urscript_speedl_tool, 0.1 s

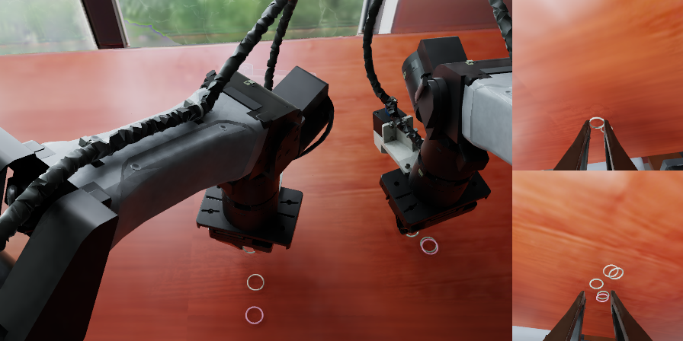R 190 668 318, 0 100 -1, 93 0 38, 35. L -8 668 290, -1 100 -2, 97 0 -25, 20. Camera 696, 0 87 50, 100 0 0

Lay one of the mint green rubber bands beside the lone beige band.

speedl(in_tool([0.000, -0.001, 0.032, 0.00, 0.00, 0.00]), a=5) # right
rq_move(159) # right
speedl(in_tool([0.003, 0.003, 0.032, 0.00, 0.00, 0.00]), a=5) # left
rq_move(212) # left
